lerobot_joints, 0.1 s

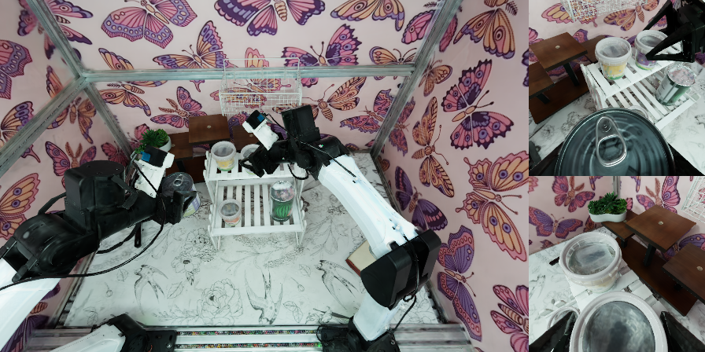R joints 26 102 107 -40 -29 -18, 411 -16 336, 43 75 -50, 86 -50 -1, 77. L joints -31 61 79 -48 -1 1, 272 146 367, 75 -44 -50, -51 -86 0, 74. Camera -53 -51 802, 64 0 -77, -1 -100 -1
{"right_j1.pos": 25.9, "right_j2.pos": 102.3, "right_j3.pos": 106.9, "right_j4.pos": -40.1, "right_j5.pos": -28.8, "right_j6.pos": -18.4, "right_grip.pos": 83, "left_j1.pos": -31.2, "left_j2.pos": 60.7, "left_j3.pos": 79.1, "left_j4.pos": -48.3, "left_j5.pos": -0.7, "left_j6.pos": 0.7, "left_grip.pos": 80}

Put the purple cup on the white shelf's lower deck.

{"right_j1.pos": 25.9, "right_j2.pos": 102.7, "right_j3.pos": 108.4, "right_j4.pos": -41.5, "right_j5.pos": -28.7, "right_j6.pos": -18.1, "right_grip.pos": 72, "left_j1.pos": -31.2, "left_j2.pos": 60.7, "left_j3.pos": 79.1, "left_j4.pos": -48.3, "left_j5.pos": -0.7, "left_j6.pos": 0.7, "left_grip.pos": 74}
